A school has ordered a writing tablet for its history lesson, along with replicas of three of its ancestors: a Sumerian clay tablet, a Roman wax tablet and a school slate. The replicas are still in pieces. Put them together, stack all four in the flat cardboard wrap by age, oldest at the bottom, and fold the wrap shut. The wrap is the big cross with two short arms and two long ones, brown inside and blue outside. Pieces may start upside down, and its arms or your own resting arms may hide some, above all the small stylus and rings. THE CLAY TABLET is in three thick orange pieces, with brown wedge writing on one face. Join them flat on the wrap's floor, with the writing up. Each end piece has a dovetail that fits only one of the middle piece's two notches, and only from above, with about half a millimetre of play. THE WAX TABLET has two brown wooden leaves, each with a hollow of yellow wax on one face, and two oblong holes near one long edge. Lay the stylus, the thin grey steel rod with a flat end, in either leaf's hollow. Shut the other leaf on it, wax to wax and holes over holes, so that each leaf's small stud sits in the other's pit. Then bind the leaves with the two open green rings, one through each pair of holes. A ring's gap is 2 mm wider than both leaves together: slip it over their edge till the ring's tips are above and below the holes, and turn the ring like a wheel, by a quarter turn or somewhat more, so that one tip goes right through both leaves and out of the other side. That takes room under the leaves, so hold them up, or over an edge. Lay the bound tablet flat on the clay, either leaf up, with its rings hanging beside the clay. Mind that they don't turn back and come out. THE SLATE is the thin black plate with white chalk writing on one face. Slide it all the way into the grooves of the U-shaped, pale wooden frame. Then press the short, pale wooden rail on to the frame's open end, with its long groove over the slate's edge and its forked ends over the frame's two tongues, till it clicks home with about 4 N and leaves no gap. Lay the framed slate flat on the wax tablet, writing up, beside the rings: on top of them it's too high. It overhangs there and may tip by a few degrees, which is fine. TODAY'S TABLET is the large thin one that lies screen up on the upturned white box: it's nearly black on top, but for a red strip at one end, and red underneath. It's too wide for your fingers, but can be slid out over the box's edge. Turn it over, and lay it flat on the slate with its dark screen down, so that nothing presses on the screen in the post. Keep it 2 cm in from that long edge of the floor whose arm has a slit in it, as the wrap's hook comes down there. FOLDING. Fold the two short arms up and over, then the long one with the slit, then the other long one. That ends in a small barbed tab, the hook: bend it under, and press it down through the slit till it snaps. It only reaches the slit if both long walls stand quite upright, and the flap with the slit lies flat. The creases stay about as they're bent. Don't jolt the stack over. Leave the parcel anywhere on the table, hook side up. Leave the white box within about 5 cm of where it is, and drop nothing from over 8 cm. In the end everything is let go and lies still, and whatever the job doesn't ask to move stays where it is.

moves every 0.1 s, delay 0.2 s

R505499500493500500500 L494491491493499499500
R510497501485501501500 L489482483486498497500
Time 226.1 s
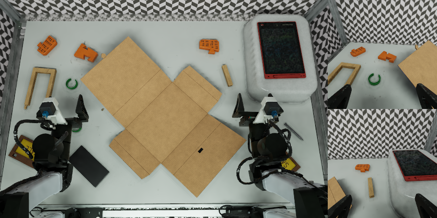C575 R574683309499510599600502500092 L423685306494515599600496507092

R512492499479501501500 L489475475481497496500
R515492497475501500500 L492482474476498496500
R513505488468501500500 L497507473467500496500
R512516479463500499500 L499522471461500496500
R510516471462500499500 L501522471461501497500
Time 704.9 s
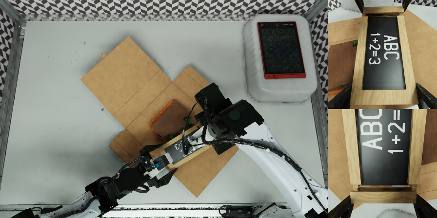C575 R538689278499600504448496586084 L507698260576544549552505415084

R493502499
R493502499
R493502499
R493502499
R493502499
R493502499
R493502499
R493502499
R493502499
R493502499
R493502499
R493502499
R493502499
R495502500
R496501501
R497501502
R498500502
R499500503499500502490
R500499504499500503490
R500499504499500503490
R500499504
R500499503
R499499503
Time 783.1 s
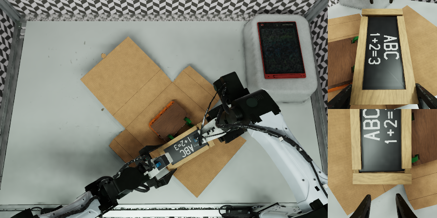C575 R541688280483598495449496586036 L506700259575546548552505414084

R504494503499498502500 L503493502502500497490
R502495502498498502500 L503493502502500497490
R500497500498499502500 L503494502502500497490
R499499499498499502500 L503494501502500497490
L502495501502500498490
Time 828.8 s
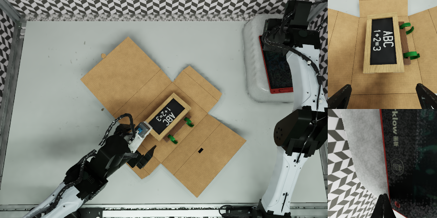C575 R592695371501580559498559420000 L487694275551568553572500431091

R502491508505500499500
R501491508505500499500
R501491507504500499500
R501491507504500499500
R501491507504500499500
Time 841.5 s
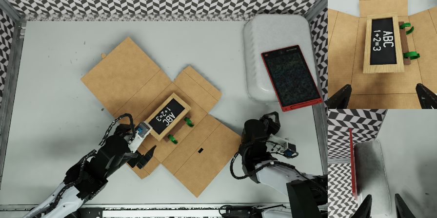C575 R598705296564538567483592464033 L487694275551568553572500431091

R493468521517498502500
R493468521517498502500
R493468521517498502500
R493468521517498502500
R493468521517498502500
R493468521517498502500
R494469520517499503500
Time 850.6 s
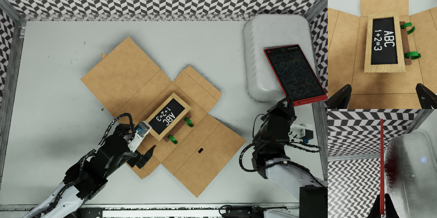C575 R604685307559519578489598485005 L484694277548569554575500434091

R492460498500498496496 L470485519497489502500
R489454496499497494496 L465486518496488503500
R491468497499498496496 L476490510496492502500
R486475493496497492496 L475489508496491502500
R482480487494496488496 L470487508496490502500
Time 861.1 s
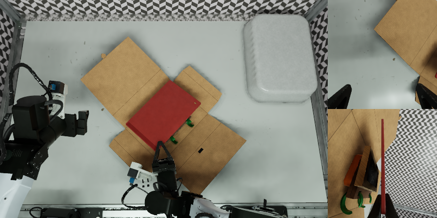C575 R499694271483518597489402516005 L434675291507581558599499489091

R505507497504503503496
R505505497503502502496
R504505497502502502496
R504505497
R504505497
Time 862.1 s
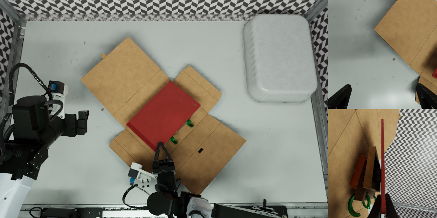C575 R499696271484514598493401513005 L434675291507581558599499489091

R504503497
R504503497
R504503497
R504503497
R504503498
R504504498
R504504498
R504503498
R504502498
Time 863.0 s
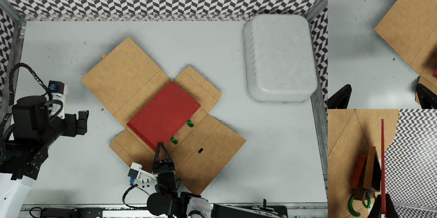C575 R499696271484514598493401513005 L434675291507581558599499489091

R504502498
R504502498
R503502498
R503502498
R503502499
R502502499
R502502499500501500514
R502502499500501500509
R502502499500500500506
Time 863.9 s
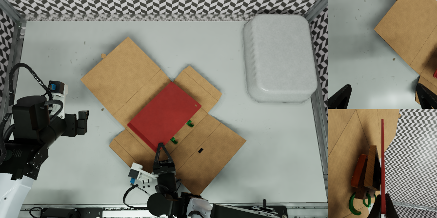C575 R500696270485514598493401513007 L434675291507581558599499489091

R501502499
R501503499
R501503499
R501504499
R501505500496500498504
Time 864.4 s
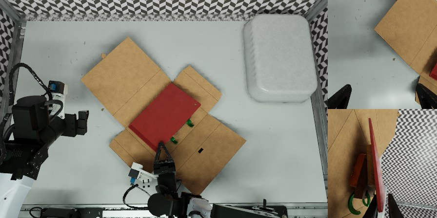C575 R500696271485513598494401512014 L434675291507581558599499489091

R502507501492500498500
R501508501489500497507
R498505502488499499505
R497506501487499499507
R500510502486499498505
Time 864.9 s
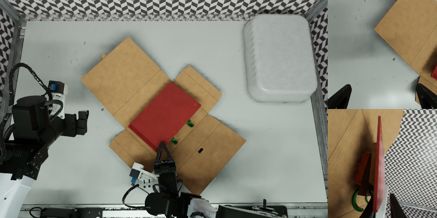C575 R500697270486519597492402518021 L434675291507581558599499489091

R501511502485499498506
R501511502485500498500
R501510501485500498505
R502510501485500498500
R503510500484499497505
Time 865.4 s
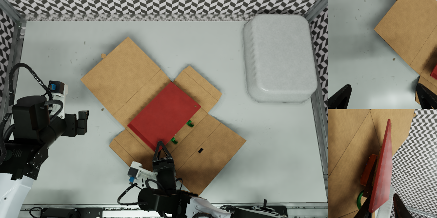C575 R499699271486533593490406532030 L434675291507581558599499489091

R504509500484500497500
R503507500488500498500
R503505499491500499500
R503504499494500499500
R502501500496500500500
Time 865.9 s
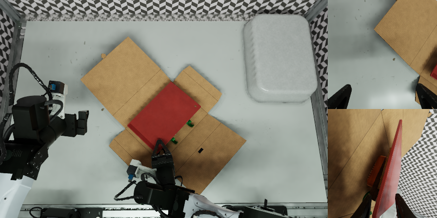C575 R499702271487545588487411544035 L434675291507581558599499489091

R502499500497500501500
R501498501497500501500
R501498501497500501500
R502498501
R502498501
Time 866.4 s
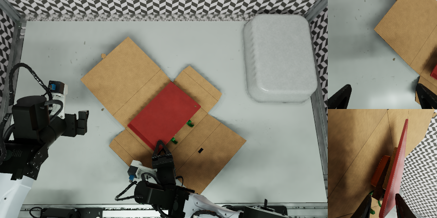C575 R499703270487547588486412545035 L434675291507581558599499489091

R502497501
R502498501
R502497501
R502498501
R502497497 L506514495498506498488
R502497492 L512527489495512496488
R502497491 L514533487494514496493
R503496489 L518538483493517494487
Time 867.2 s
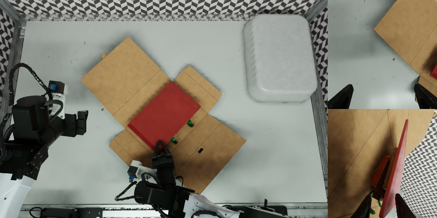C575 R500703270487547587486412545035 L434676290509582557599498487080

R503495488 L521538482494519492487
R504495489 L520535483495518492493
R505494488 L522535480495519490487
R506494487 L524534478496520489487
R506494487 L522532479496518489493
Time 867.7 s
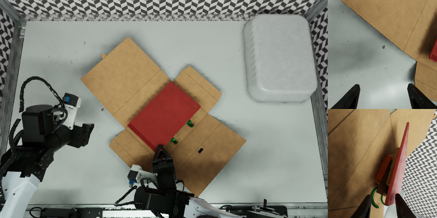C575 R500703266486548586487413547035 L439689283524585547595490469062

R509487489 L523531475496519488486
R512481491 L525530473497519486487
R513479493 L523527474498517487493
R521474496497503500500 L523525471498517486486
R530472499494504500500 L524522470499517485486
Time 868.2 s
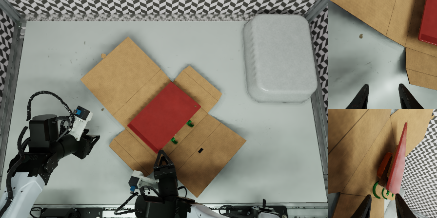C575 R501699262485548586488412547035 L446701274542583537585478453042

R534472500492504500500 L523521470499517485492
R541482504486504500500 L525519465500517483486
R548495508481504500500 L526517462501517481486
R544504506481503499500 L524513465501515482492
R544510501479501500493 L525509463502515480485
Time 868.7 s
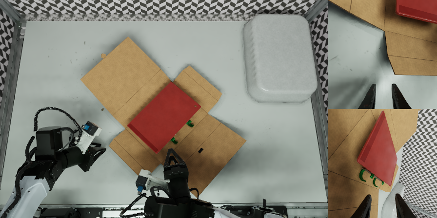C575 R511686264486553583497415553035 L452709264559576528572466439015

R542513498477500501493 L526505461504515478486
R537514496480499500500 L523505464503513480500
R535512495479499503500 L517501474502509485500
R533514492476498505500 L511497487501506490500
R533513495474499508492 L508498490499504493500
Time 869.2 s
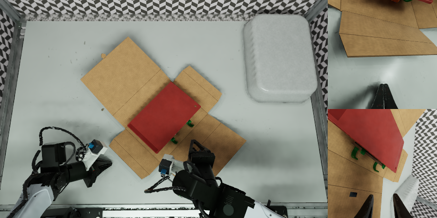C575 R526685269486567573507427568028 L458712253575563521556458429000

R528511495473499510492 L507499490498503494500
R516508496473497512492 L506499490497502494500
R507501500473497515500 L506499490497502494500
R497491511474497517495 L506500490497502494500
R493488518475498518500 L506500490497502494500
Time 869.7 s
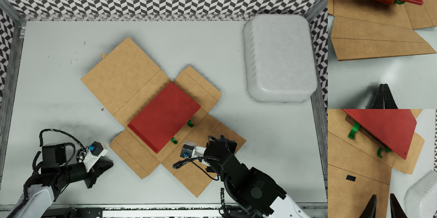C575 R539687274482582555521449583018 L459712253576561521554459427000

R490491522475498518495 L505500490496501494500
R491493522476498517500 L505500490496501495500
R491495513480498514500 L505500489496501495500
R492497514481499514500 L506500489496501495500
R493498517480500514500 L506500489496501495500
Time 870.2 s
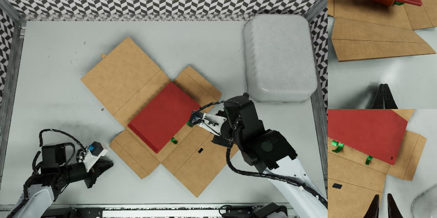C575 R538683290470588537534473590012 L459711253576561521553459426000

R496498521481501513500 L506500489496501495500
R498503523481502513500 L505501489496501495500
R498506520480502514500 L505501489496501495500
R498506520481502514500 L505501490496501495500
R500510521480503514500 L505500491496501496500
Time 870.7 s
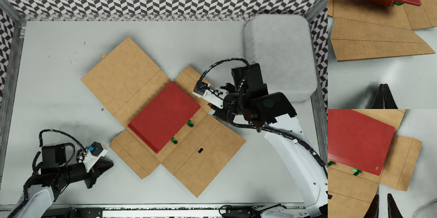C575 R538683304461589525541492591012 L459711253577561521553458426000

R501512520480504514500 L504501491496501496500
R501513519480504514500 L504501492496501496500
R503517517479505514495 L504501492496501496500
R504520515478505515495 L504501492496501496500
R504521514478506515500 L504501492497501496500
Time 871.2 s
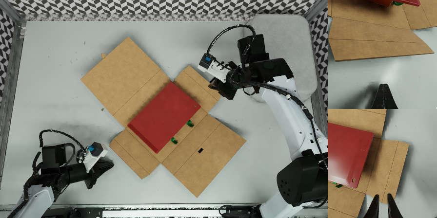C575 R540689321453587515546510588008 L459711252577560521553458426000

R505524511478507515500 L504501492497501496500
R505526507478507515500 L504501492497501496500
R504524504478507515500 L504501492496501496500
R501516498482505513500 L504501492496501496500
R500513493483505512496 L504501492496501496500
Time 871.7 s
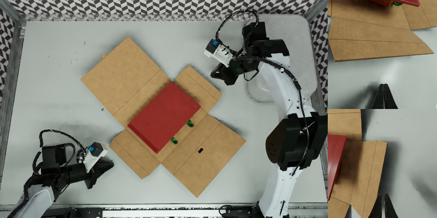C575 R544701333445583505551529581004 L459711253577560521553458426000

R499509490484504511500 L504501492497501497500
R499509493485504511500 L504501492497501497500
R500511492485504510500 L503501492497501497500
R500510489485504510500 L503500493497501497500
R499507488486504509500 L503501493497501497500
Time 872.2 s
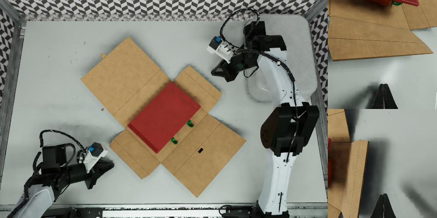C575 R546708336440580500552539576000 L459711252578560520552457426000

R499504489487504509500 L502501494497501498500
R499503490488504509500 L502501494498501498500
R499504491488504509500 L502501494498501498500
R499504490488504509500 L502500495
R498502489488503508500 L502500494498501498500
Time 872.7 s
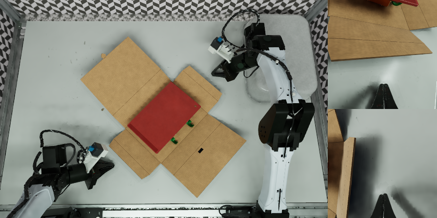C575 R547712337438579498553544573000 L460711252578559520552456426000

R497499487489502508500 L502501494498501498500
R497497486490502507500 L502500495
R497497485490502507500 L502500495
R497497486490502507500 L502500495
R497497486490502507500 L502500495
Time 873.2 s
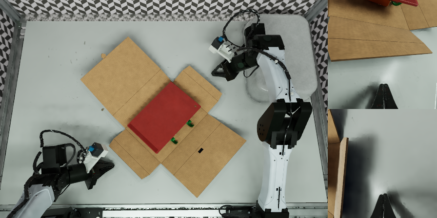C575 R547713338437578497553545571000 L460711252578559520552456426000

R497497486490502507500 L502500495
R497497486491502507500 L502501495
R497497487491502507500 L501501495
R497498488491502506500 L501501496
R497498488492501505500 L501501497
R497499488492501505500 L501501497
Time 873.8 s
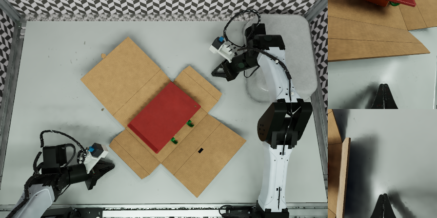C575 R547713337436577496553547570000 L460711251579558519551455426000

R497498489493501505500 L501501497
R497498490493501505500 L501501497
R498499490493501505500 L501501498
R498499490493501505500 L500501498
R498499490493501504500 L500501498
R498498490493501504500 L500501498
R498498490493501504500
R498499490493501504500 L500501498
R498499490493501504500
R498500490493501504500
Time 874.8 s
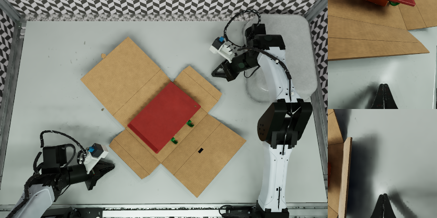C575 R547712337436576496553548570000 L460711251579558519550455426000

R498499490493501504500 L500501498
R498499490493501504500
R498499490493501504500
R498499490494501504500
R498500490494501504500
R498500491494501504500
R498500491494501504500
R499500491494501504500
R499501492494501503500
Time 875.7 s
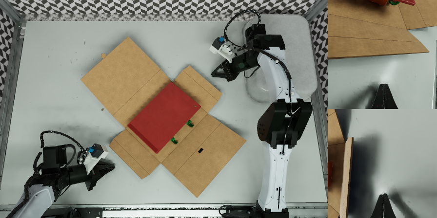C575 R547712336435576495552550569000 L460711251579558519550455427000

R499501492494501503500
R499501492495501503500
R499499493495501503500
R498499493496501503500
R498499493496501503500
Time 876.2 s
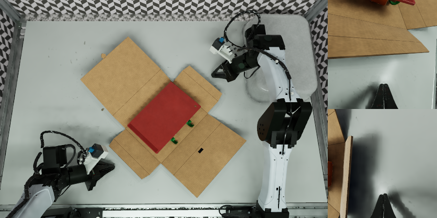C575 R547713336435576494552550569000 L460711251579558518550455427000

R488498492496501503500 L511500503
R478496491496500503500 L521499506
R470494492497500503500 L529498511
R465493492 L528495520503497501500
R468489489 L519492525504494501500
R476484488 L511491525504493502500
